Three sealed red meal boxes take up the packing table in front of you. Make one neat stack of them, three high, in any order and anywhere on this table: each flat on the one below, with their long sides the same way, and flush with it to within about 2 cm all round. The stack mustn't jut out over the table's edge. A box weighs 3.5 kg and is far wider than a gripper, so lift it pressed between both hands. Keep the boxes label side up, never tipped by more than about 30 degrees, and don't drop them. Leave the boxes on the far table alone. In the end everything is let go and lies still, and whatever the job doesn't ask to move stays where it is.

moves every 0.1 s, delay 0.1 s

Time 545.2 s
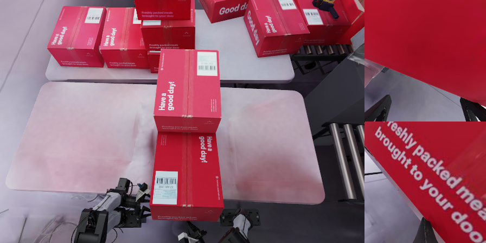C565 R503785255455516588569444545000 L462797271593530479508428431094

L509439530504494467500
R499498500 L509439530504494467500
R499498500 L509439530504494467500
R499498499 L509439530504494467500
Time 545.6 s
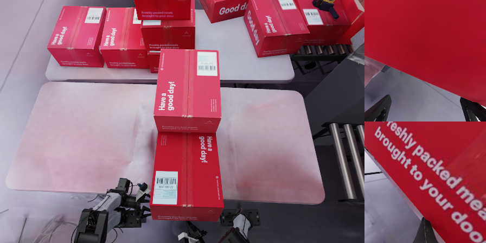C565 R503785255456516588569444545000 L462798271593530479508427432094

R499498499 L509438530505495467500
R499497499 L509438530505495467500
R499497500 L509438530506495467500
R499497500 L509438530506495467500
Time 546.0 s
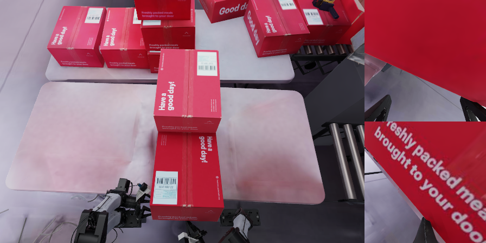C565 R503785255456517588569444545000 L462798271593530480509426433094

R499497500 L509437530506495467500
R499497500 L509437530506496467500
R499497500 L509437530507496467500
R499497500 L509437530507496467500
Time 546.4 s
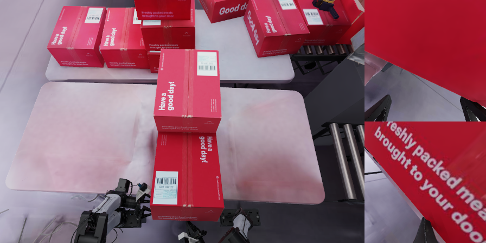C565 R503785255456517588569444545000 L462798271593530480510426434094

R499497500 L509437530507496467500
R499497500 L509437530507496467500
R499497500 L509437530507497467500
R499497500 L509437530507497467500
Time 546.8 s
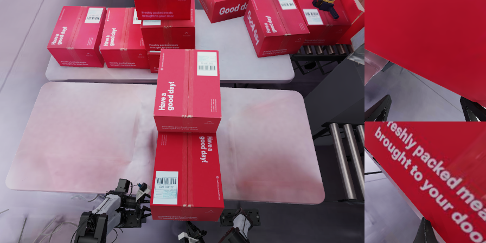C565 R503785255456517588569444545000 L462798271593530481510425434094

R499497500 L509437530508497467500
R499497500 L509437530508497467500
R499497500 L509436530509497467500
R499497500 L509436530509497467500
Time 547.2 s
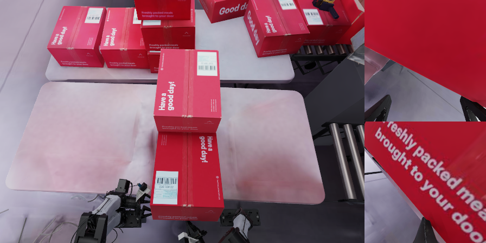C565 R503785255456517588569444545000 L462798271594530481511425435094

R499497500 L509436530509498467500
R499498499 L509436530509498467500
R499498499 L509436530510498467500
R499498500 L509436530510498467500
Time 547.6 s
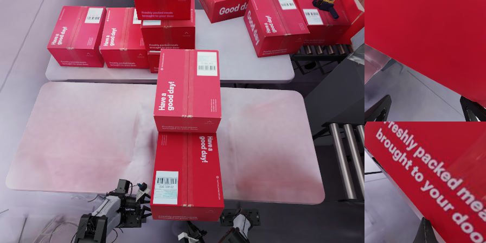C565 R503785255456517588569444545000 L462799271594530482512424436094

R499498500 L509435530511499467500
R499498500 L509435529511499467500
R499498500 L509435529511499467500
R499498500 L509435529511500467500
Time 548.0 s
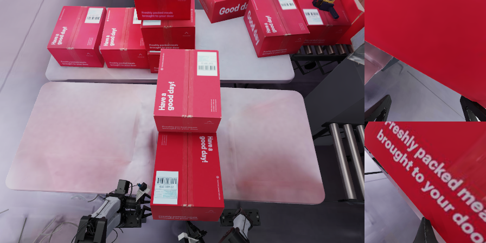C565 R503785254455516588569443545000 L462799271594530483513424437094

R499498500 L509435529511500467500
R499498500 L509435529512500467500
R499498500 L509434528512501467500
R499498500 L509434528513501467500
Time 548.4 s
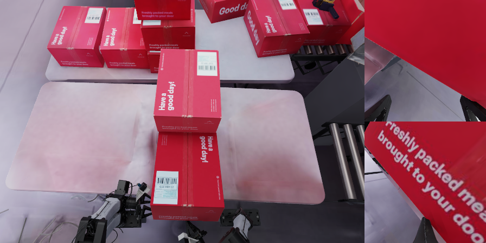C565 R503785254455516588569443546000 L462799271594529484513423438094

L508434528513501467500
L508434528513501468500
L508434528514502468500
L508434528514502468500
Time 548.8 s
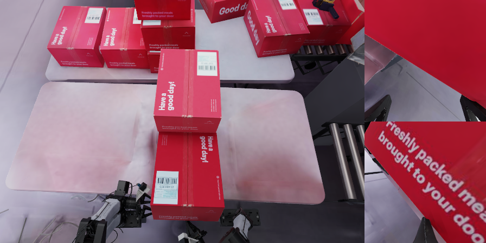C565 R503785254455516588569443546000 L462799271595529485514422439094

L508434528514502468500
L508434528514502468500
L508434528515502468500
L508434528515503469500
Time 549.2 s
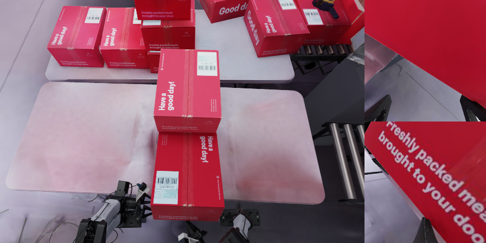C565 R503785254455516588569443545000 L462799271595528485514422439094

L508433528515503469500
L508434528515503469500
L508434528515503469500
L508434528515503469500
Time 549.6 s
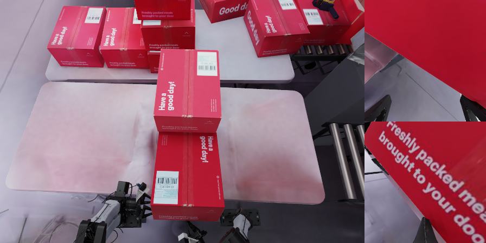C565 R503785254455516588568443545000 L462799271595528486514421440094

L507434528516503470500
L507434528516503470500
L507434528516504470500
L507434528515504470500
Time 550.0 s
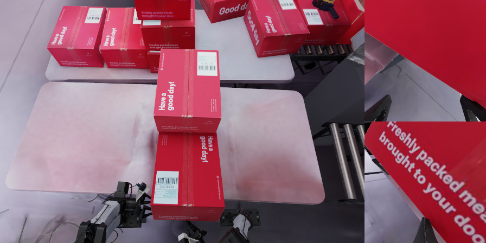C565 R503785254455516588568443545000 L462799271595527487514422439094

L507434527515504470500
L507434527515504470500
R500508509499504501500 L507438526515505473500
R501514515499506501500 L507442525515506475500
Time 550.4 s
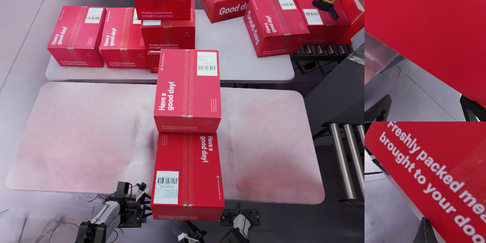C565 R503785254455516588568443545000 L462799271595527487514421440094

R502517518498507501500 L507443525515506476500
R505518520499509499500 L507443526515506476500
R508519521499511497500 L507442526516505475500
R510516520500510495500 L507443525515503475500
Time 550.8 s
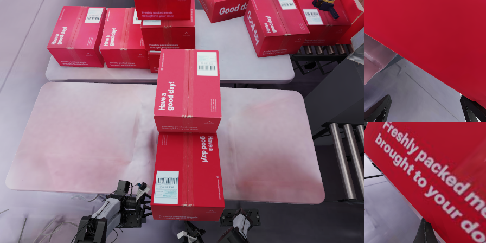C565 R501786256455515588572447545000 L462799271595528484513422439094

R511513518500509495500 L507443524514502474500
R511507517501508494500 L508443524512501473500
R510504517502507494500 L508444523509500472500
R510503517503507493500 L508444522508499472500
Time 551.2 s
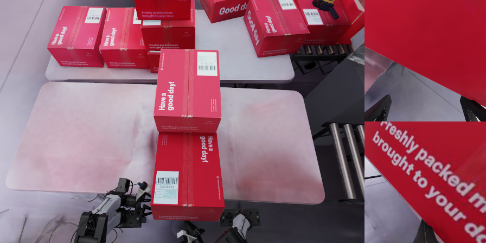C565 R501787257456514589572447545000 L462798272594530482511426434094

R509500517504506493500 L508445522507499472500
R509497518505506493500 L508445522506499472500
R508495518505506492500 L508445522506499472500
R508493518506505492500 L508446522506498472500
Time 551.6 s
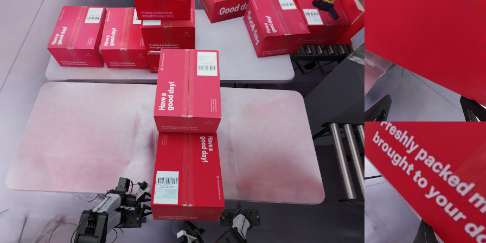C565 R501786257456514589572447545000 L462798272593530481510427433094

R507492519507505492500 L508446521506498472500
R508492519507505492500 L508446521506497472500
R508492519507505492500 L508447521505497472500
R508493518506505492500 L508447521505497473500
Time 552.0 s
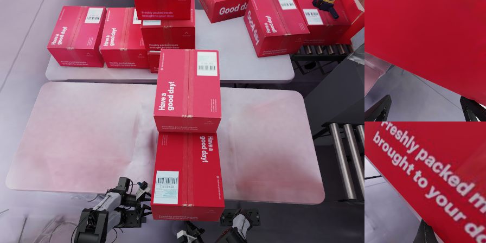C565 R501786257456514588572447545000 L462798273593530481510427432094

R508493518506505492500 L508447521505497473500
R508493519506505492500 L508447521505497473500
R508493519506505492500 L509448521505497473500
R508493519506505492500 L509448521506497473500
R508493518506505492500 L509448521506497473500
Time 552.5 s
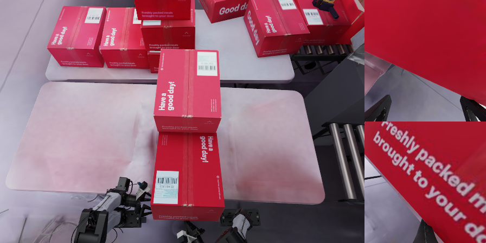C565 R501786257455514588572447545000 L462798273593530481510427432094

R508494518506505492500 L508448521505498473500
R508494518506505493500 L508449520504498473500
R508494518505505493500 L508449520504499473500
R508494518505505493500 L508449521506498473500
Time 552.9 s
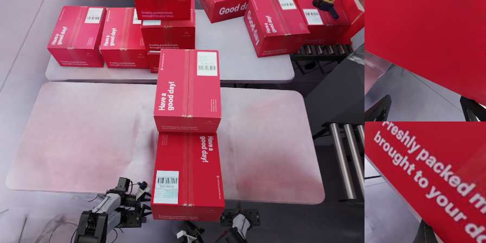C565 R501786257455513588572446544000 L462797272594530481510427433094

R508495518505505493500 L508449522506498473500
R508495518505505493500 L508449522506497473500
R508495518505505493500 L508449521505497473500
R508495518505505493500 L508449521505497473500
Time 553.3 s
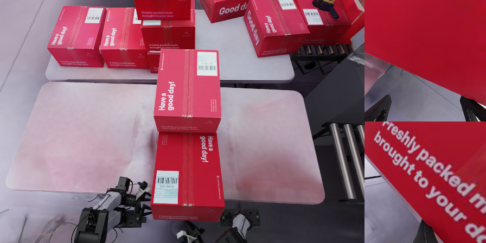C565 R501786257455513588572446544000 L462797273593530480509427432094

R508495518505505493500 L508449521505497473500
R508495518505505493500 L508450521505497473500
R508495518505506493500 L508450521505496473500
R508495518505506493500 L508450521504496473500
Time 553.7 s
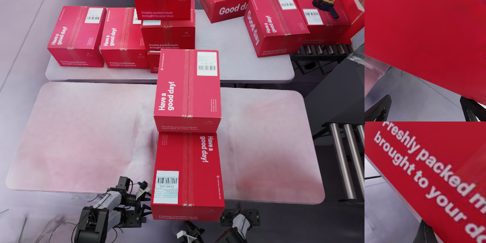C565 R501786257455513588572446544000 L462797273593530480508427432094

R508495518505505493500 L508450521504496473500
R508495518505506493500 L508450521504496473500
R507493517505505493500 L508453520506497474500
R505491516505505493500 L509456519508498475500
R504490515505504494500 L509459518510499476500
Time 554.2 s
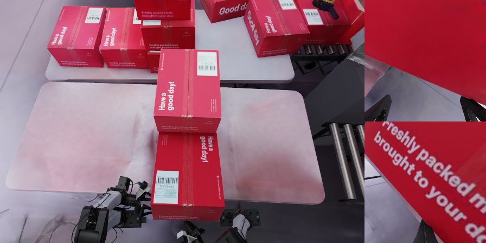C565 R501786257455513588572446544000 L462797273593529479508428431094

R503488514505504494500 L509462517511500477500
R502487513505503494500 L509465516512501478500
R501485512506503495500 L509468516513502480500
R500484511506502495500 L508472515514502482500
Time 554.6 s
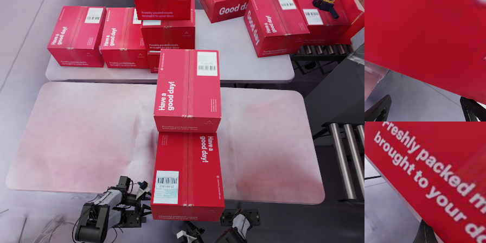C565 R501786256455513588572446544000 L462797273594528479505430429094

R499482511506502495500 L508475514514502483500
R499481510506501495500 L507480513514502486500
R498480510506501495500 L507485512515503488500
R498479509506501495500 L506490511517503490500
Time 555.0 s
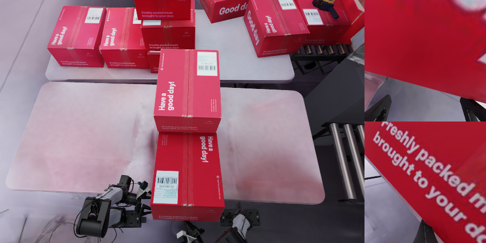C565 R501785256456514589572447544000 L463796274594525477499434425094

R498478509506500495500 L506494510518504492500
R497477509507500496500 L505498510519504494500
R497475509507500496500 L504502509519505496500
R497474508507499496500 L504505508519505498500
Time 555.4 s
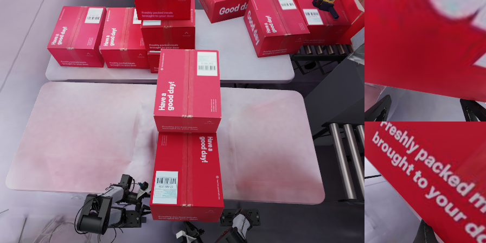C565 R501786256457515589572447544000 L464797275594525476495441420094

R496473508507499497500 L503507508519505499500
R496474507507499497500 L499507510518503500500
R496474507507499497500 L495507512514502500500
R496474507507499497500 L495504511512501499500
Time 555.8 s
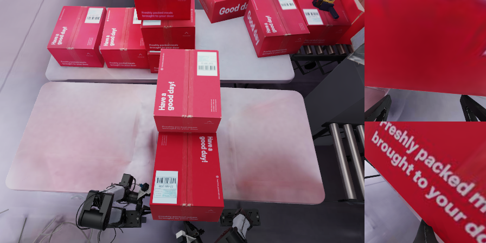C565 R501785256457515589573447544000 L464799275593527475492448415094

R496474507508498497500 L494501512511501499500
R496475507508498496500 L494500509510501498500
R496475507508498496500 L494500508508501498500
R496475507508498496500 L494499507507501498500
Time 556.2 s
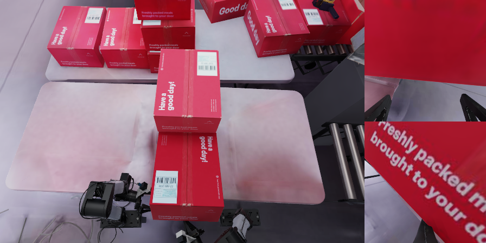C565 R501785256458515589573447544000 L462800278593528477493451413094

R496475507508498496500 L494498507508501498500
R496475507508498496500 L493498507507501497500
R496475507508498496500 L495498505506501498500
R496475507508497496500 L498498502506501499500
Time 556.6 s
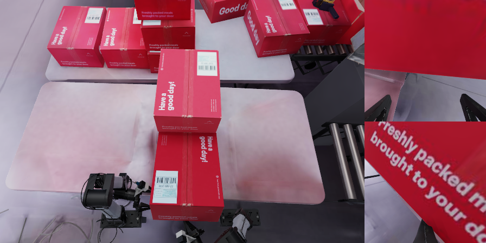C565 R501785256458515589573447544000 L460800280594526478493453412094

R496475507508497496500 L500498500506502499500
R496475507508498496500 L500498501505501499500
R496475507508498497500 L500498501504501500500
R496475507508498497500 L500499501503501500500
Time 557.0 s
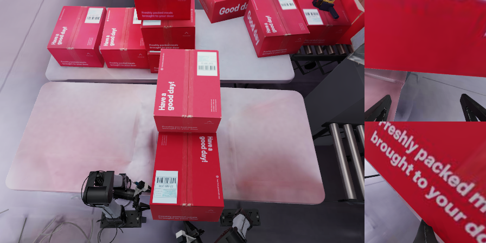C565 R501785256458515589573447543000 L460800280594526478492455411094

R496475507508498497500 L500499502503501500500
R496475507508497496500 L500499502503501500500
R496475507508497496500 L500499502504500500500
R496475507508497496500 L500499503504500500500
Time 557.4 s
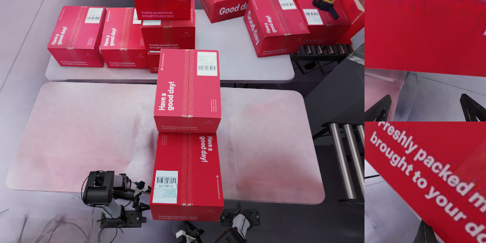C565 R501785256458516589573447543000 L460800280594526478491455411094

R496476507508497497500 L500499503504500500500
R496475507508497497500 L500499503504500500500
R496475507508497497500 L500499503504500500500
R496475507508497497500 L500499503504500500500
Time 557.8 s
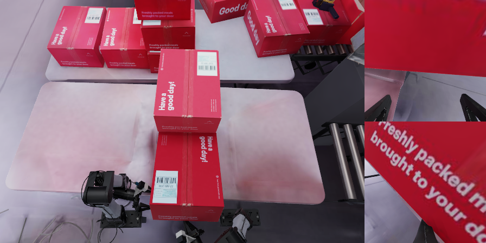C565 R501785256458516589573447543000 L460800280594526478491455411094

R496475507508497497500 L500499502503500500500
R496475507508497497500
R496475507508497497500
R496475507508497497500
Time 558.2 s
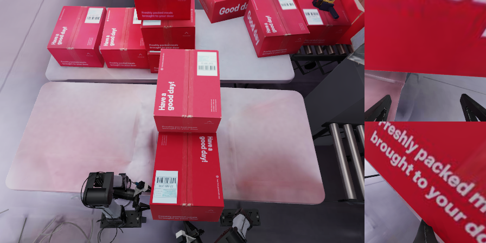C565 R501785256458516589573447543000 L460800280594526478491456410094

R496475507508497497500
R497479507507498497500 L495496514507500501500
R498483506507498496500 L489491527513499503500
R498485505507498496500 L486488534515499504500
R499488505506499496500 L485481532515500505500
R500491504506499496500 L486476525513501506500
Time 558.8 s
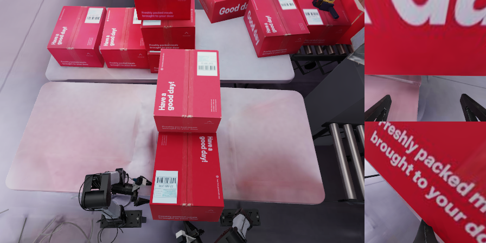C565 R501785256458516589573447543000 L457797289594531485495469405094

R500493504505499496500 L487474521511501505500
R500496503505499496500 L489469520511501505500
R500500502505499495500 L491467518510501504500
R500502502506499495500 L492466517510501504500
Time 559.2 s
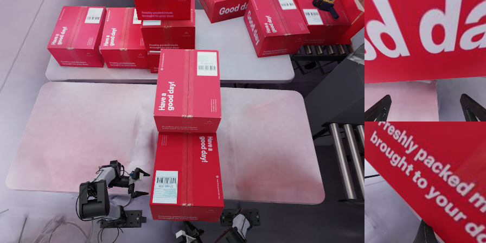C565 R501785256458516589573447543000 L453788298592538491496486401094

R500504501506499495500 L493462517510500503500
R501506501506499495500 L494461516510500503500
R501505501505499495500 L496461515510499502500
R501505501505499496500 L497459514511499502500
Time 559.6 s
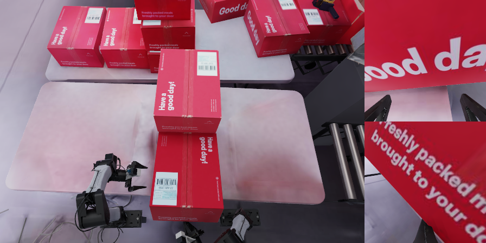C565 R500788256458515589572445543000 L451777304591542497496500400094

R501505501505499496500 L499458514511499502500
R501506501505499496500 L500458514510498501500
R502506502504499496500 L504457513511499501500
R502506502504500496500 L508456512511500500500
